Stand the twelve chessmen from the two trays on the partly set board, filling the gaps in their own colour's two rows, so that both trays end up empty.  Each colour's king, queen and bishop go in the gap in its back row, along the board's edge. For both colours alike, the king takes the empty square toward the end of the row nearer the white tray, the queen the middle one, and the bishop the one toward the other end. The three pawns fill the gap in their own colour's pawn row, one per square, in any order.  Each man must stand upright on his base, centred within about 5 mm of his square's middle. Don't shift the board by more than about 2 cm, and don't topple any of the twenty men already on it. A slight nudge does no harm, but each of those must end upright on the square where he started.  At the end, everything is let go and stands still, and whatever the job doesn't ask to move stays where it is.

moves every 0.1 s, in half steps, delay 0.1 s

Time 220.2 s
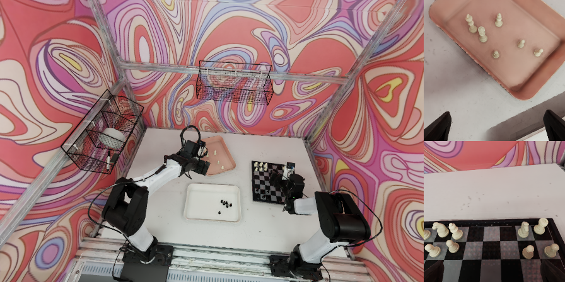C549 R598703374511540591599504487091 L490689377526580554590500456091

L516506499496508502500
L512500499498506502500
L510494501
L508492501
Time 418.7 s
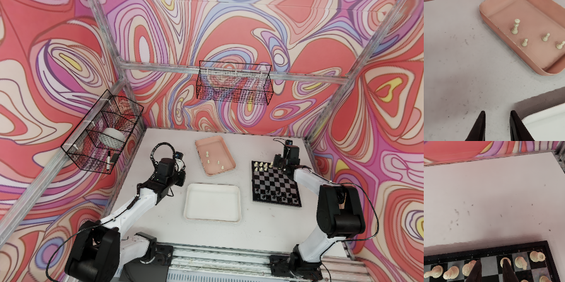C549 R598694389520566572597497476020 L468687365524565572595500469022

R405476493482480506500
R429476495488486505500
R429482496486488505500
R425496493484486503500
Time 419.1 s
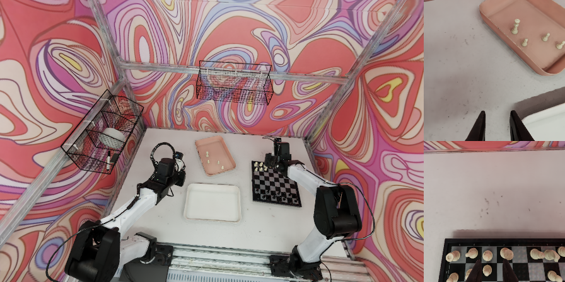C549 R585692388512571569599497487020 L468687365524565572595500469022

R407498497480482504500
R425498495484486503500
R427498493484488503500
R425500491482486504500
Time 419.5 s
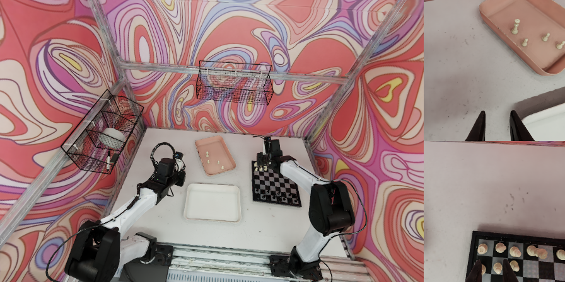C549 R573693389505576565600497496020 L468687365524565572595500469022

R409500494480484502500
R423496493484486501500
R427498489482486502500
R426500487480486500500
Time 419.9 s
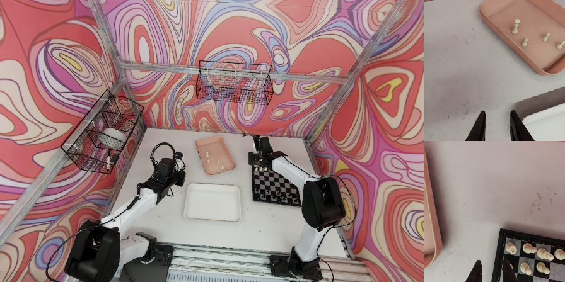C549 R561694389499580560600497505020 L468687365524565572595500469022

R413500490480484500500
R426500487482486500500
R426502481480486500500
R428502483480486498500
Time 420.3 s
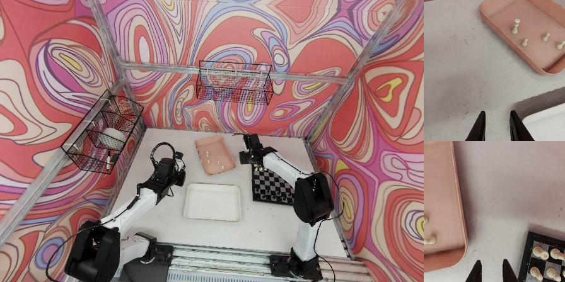C549 R549694390494584555599497515020 L468687365524565572595500469022

R414500486478482498500
R430500480482486498500
R432510476480486496500
R437516476479486494500
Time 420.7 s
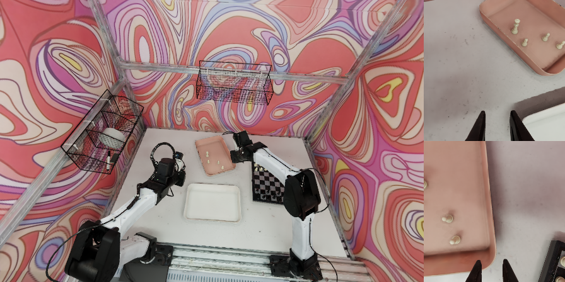C549 R538695390490587549597498523020 L468687365524565572595500469022

R434518482479486494500
R446514477482488496500
R461516473484490496500
R476516476487492495500
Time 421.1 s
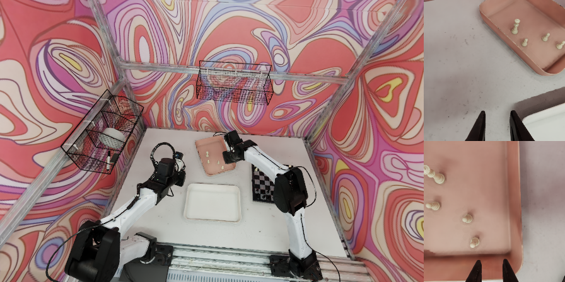C549 R528699390488590543596498529020 L468687365524565572595500469022

R478516482489494495500
R478516482492494497500
R476512484492494497500
R482504484494494499500
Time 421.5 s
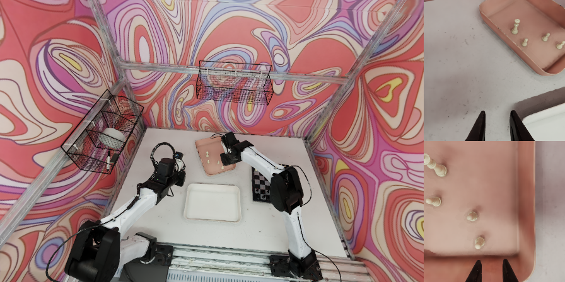C549 R526702389489591540595498531020 L468687365524565572595500469022

R487504487494496499500
R489506487496496498500
R489510487496496496500
R489512487496496496500
R489512487496496496500
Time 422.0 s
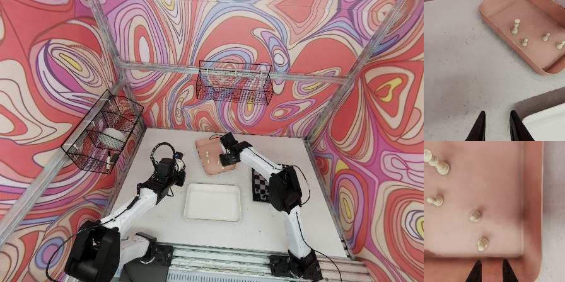C549 R525704389488591539595499532020 L468687365524565572595500469022

R491508487496496498500
R491504487
R493504487
R495504484494498497500
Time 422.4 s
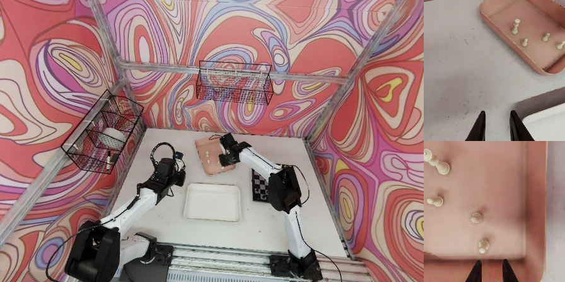C549 R524704390488591539595499532020 L468687365524565572595500469022

R495504484494498497500
R495504484494498497500
R497502488
R499498494
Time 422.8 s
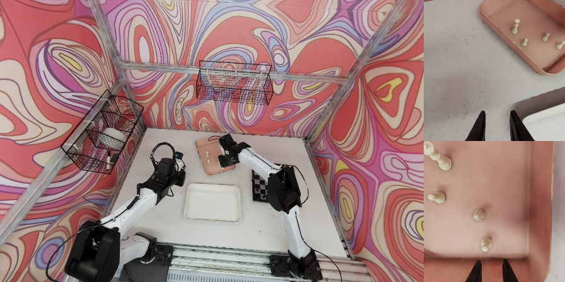C549 R524706388488592537594498533020 L468687365524565572595500469022

R502494500
R500494502
R500494504
R500496502
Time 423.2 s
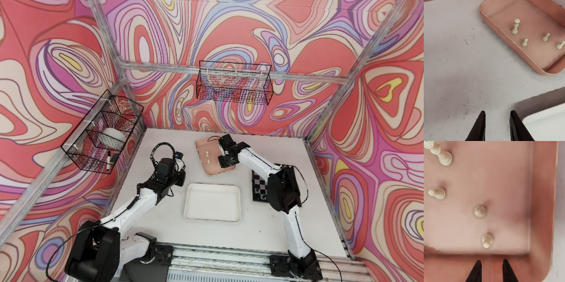C549 R524705387489593536594498534020 L468687365524565572595500469022

hold
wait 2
R494512505
R487526507
R485536507
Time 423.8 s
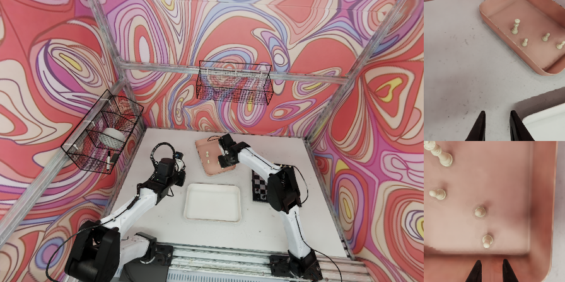C549 R524706387489593536594498534020 L468687365524565572595500469022

R485536507
R487526507
R489516509506500503500
R492520505
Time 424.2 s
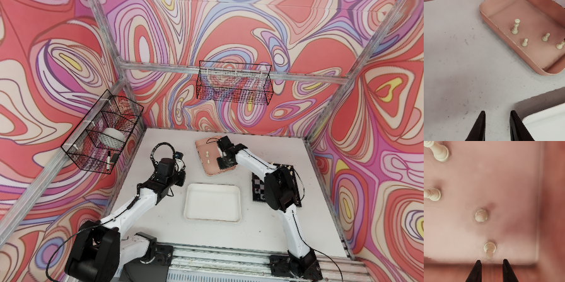C549 R522710388489593535594498534020 L468687365524565572595500469022

R496528500
R498534496
R498528496
R498528496
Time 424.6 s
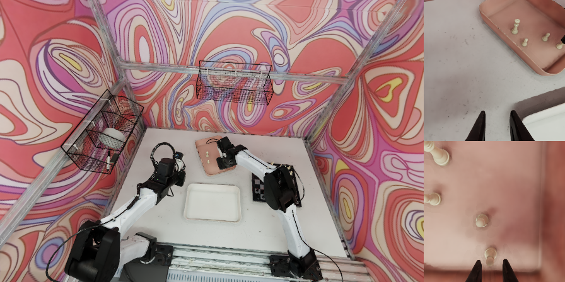C549 R522712389488592537594498534020 L468687365524565572595500469022

R498528496
R498526496
R500524496
R500520496
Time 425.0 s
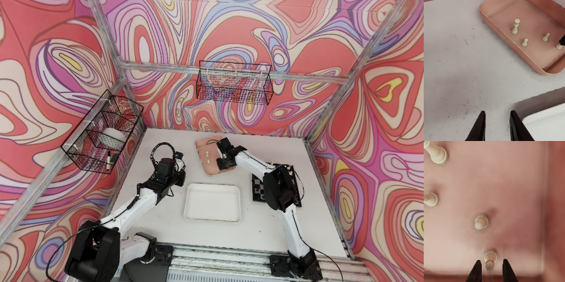C549 R522713389488592537594498534020 L468687365524565572595500469022

R499516494
R499518494
R499518494
R499514494
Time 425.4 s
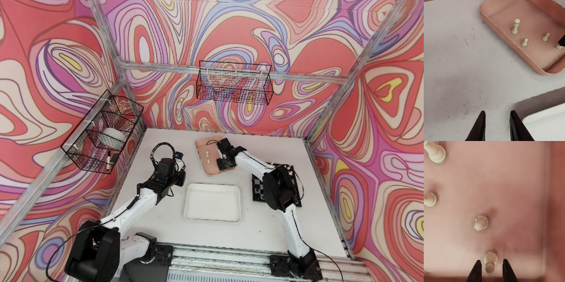C549 R522714389488592537594498534020 L468687365524565572595500469022

R500508498
hold
hold
hold
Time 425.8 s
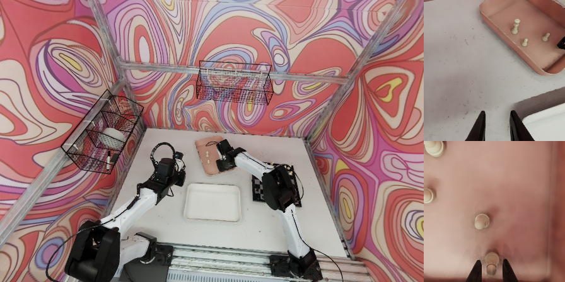C549 R521716388488592537594498534020 L468687365524565572595500469022

hold
hold
R502500500498502498495
R502500500498502498495
R502498500500500498494
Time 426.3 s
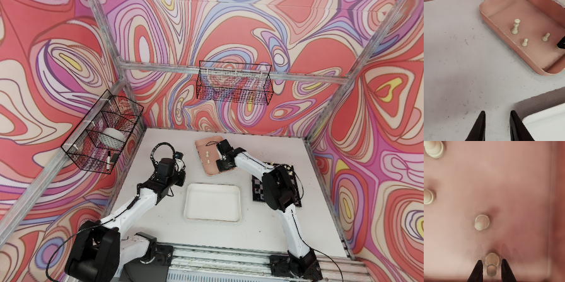C549 R521716388488592537594499534016 L468687365524565572595500469022

R500494500500500500494
R500490502502500500495
R500490502502500500495
R500490502502500500495
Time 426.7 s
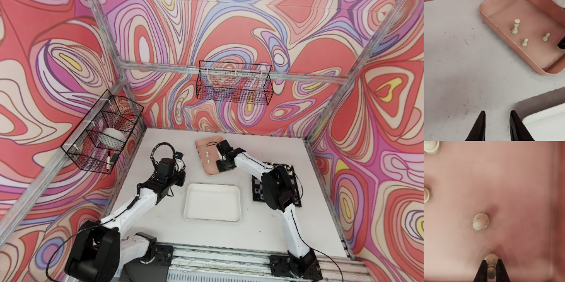C549 R521717388489593536594498534009 L468687365524565572595500469022

R500490502500500500495
R500490502500500500495
R498490502502500500507
R498494502
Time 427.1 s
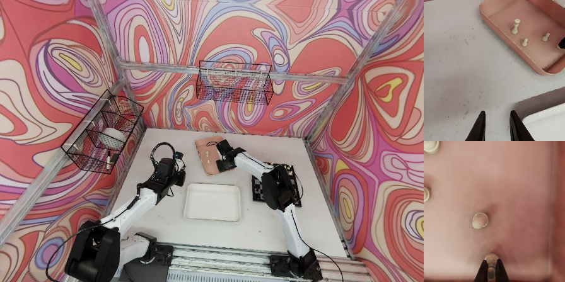C549 R522716388489593536594498534009 L468687365524565572595500469022

R498496502
R498482502
R498468502
R498450502
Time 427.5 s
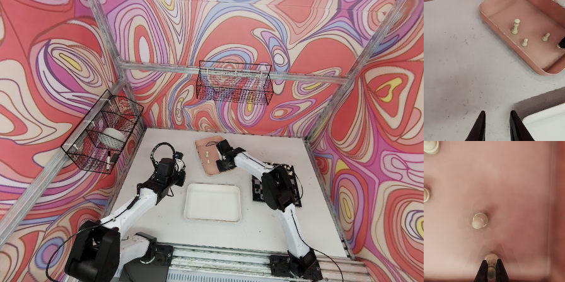C549 R522716388490593536594498534009 L468687365524565572595500469022

R498436502
R506412499
R514394495
R547388490500506502500
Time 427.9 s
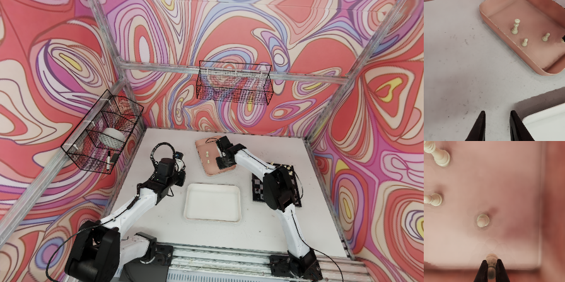C549 R521709389490593536594498534009 L468687365524565572595500469022

R579390487502512502500
R599418483500514502500
R613452484500516500500
R611486482496514498500
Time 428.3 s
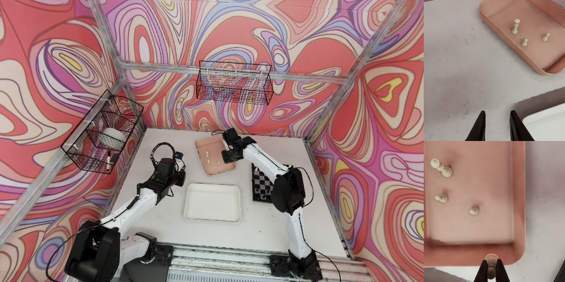C549 R530694388490592539596498529009 L468687365524565572595500469022

R599500483496512498500
R591496490500510502500
R590486492504510504500
R590482494509510505500
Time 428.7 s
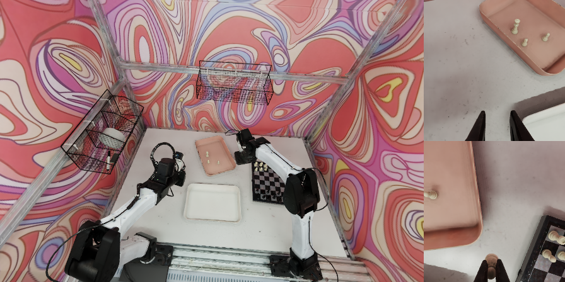C549 R547695384496594534598497520009 L468687365524565572595500469022

R588480496509508505500
R584484496509508505500
R584488496507508505500
R586490492506508503500
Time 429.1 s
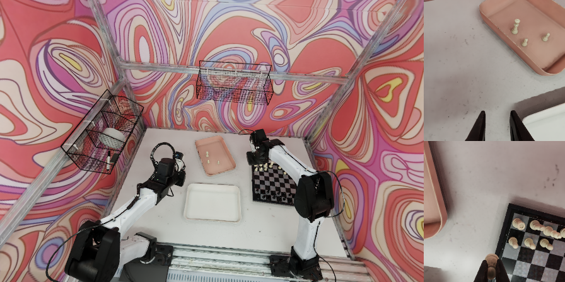C549 R562694383499593536599497512009 L468687365524565572595500469022

R586490492506508503500
R584492492506508503500
R576494493507506505500
R564496494505504506500
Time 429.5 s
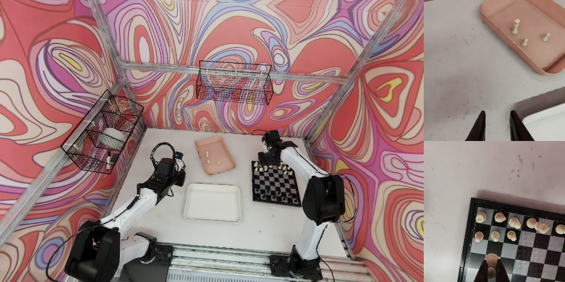C549 R577694381502593536600496504009 L468687365524565572595500469022

R544496494504500504500
R534498495504500504500
R526500494504498504500
R526502494504500504500
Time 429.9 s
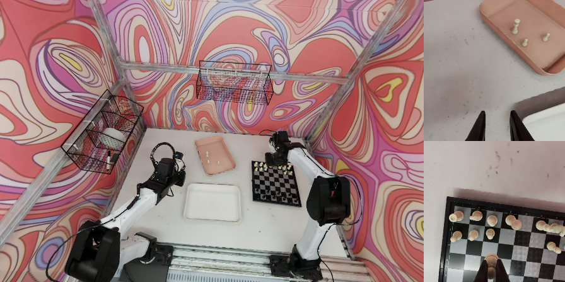C549 R584695381503593536600496500009 L468687365524565572595500469022

R526500496506500503500
R522500496506500503500
R514496499507498505500
R510498501507498505500
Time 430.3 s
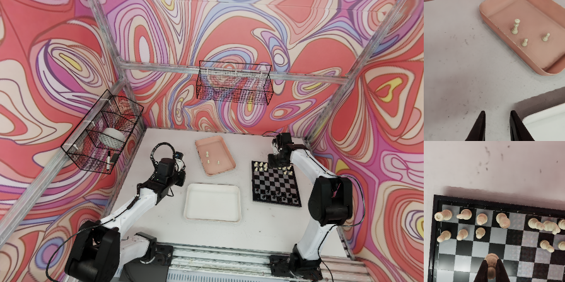C549 R588696380504593536600496499009 L468687365524565572595500469022

R508502499506498503500
R510508497504498504500
R508506497504498504500
R508500499504498504500
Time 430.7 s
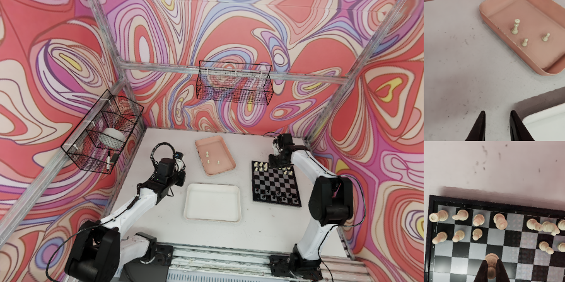C549 R589697380504593536600496498009 L468687365524565572595500469022

R504498500504498504500
R502498498504498504500
R502498498504498504500
R502498498504498504500
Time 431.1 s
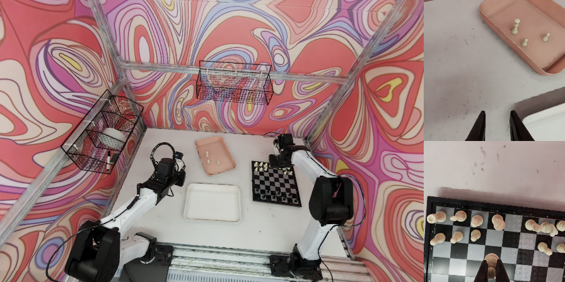C549 R590698380504593537600497498009 L468687365524565572595500469022

R502496498
R502492500
R500494502
hold
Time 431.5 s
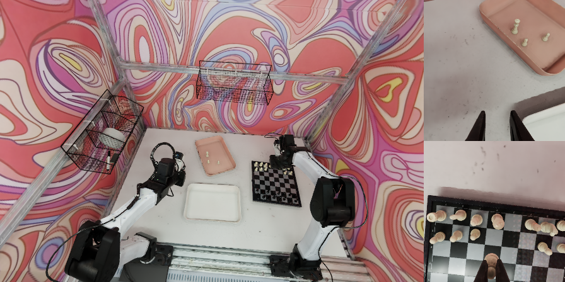C549 R590697380502592538600498499009 L468687365524565572595500469022

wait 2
R500504498
hold
R502516502
R504528504
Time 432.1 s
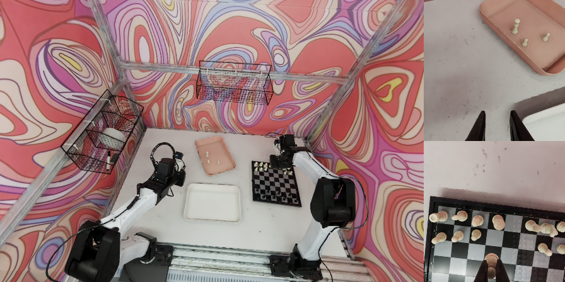C549 R590697380502592539600498499009 L468687365524565572595500469022

R507542507
R507550509
R503546510
R501550508
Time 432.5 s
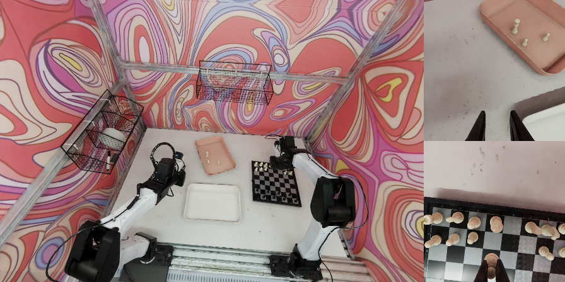C549 R591700380502592540600498499009 L468687365524565572595500469022

R501550506
R501548506
R500542504
R500540504
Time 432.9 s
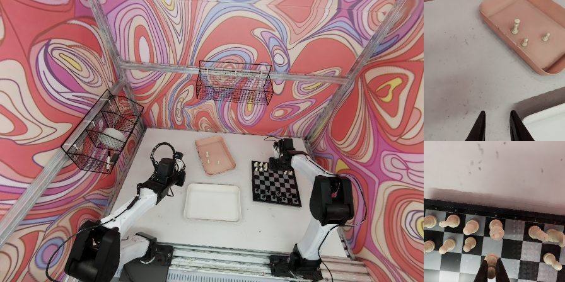C549 R591704381502591540600498499009 L468687365524565572595500469022

R500542502
R500544500
R500544498494500501500
R500542500494500501500
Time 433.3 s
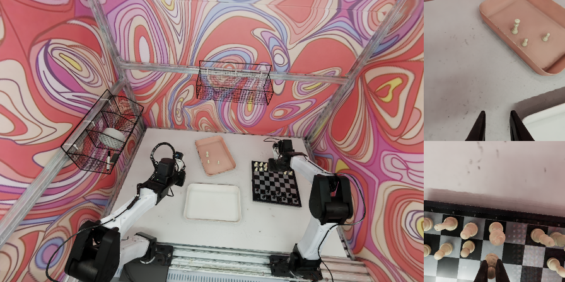C549 R591706381502591541600498499009 L468687365524565572595500469022

R500534500
R500530500
R502530498494500501500
R502528498494500501500
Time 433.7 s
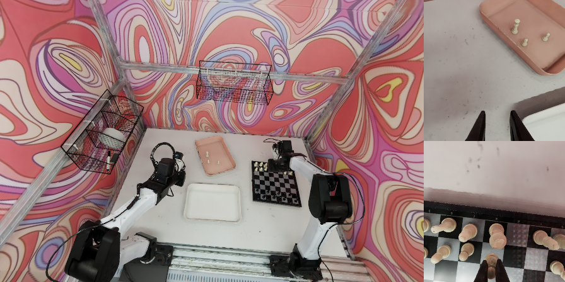C549 R591707382502591541600498499009 L468687365524565572595500469022

R502530498494500501500
R500528496494500501500
R500524496494500501500
R500514496
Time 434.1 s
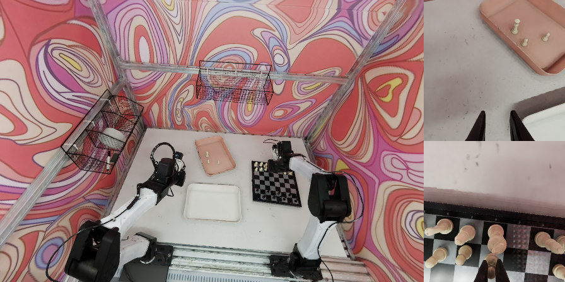C549 R591710381502592540600498499009 L468687365524565572595500469022

R500504500
hold
hold
R500500502500500500514
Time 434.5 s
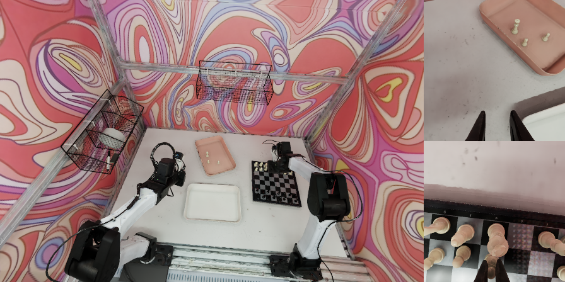C549 R591711381502592539600499499009 L468687365524565572595500469022

R500500502500500500509
hold
hold
hold
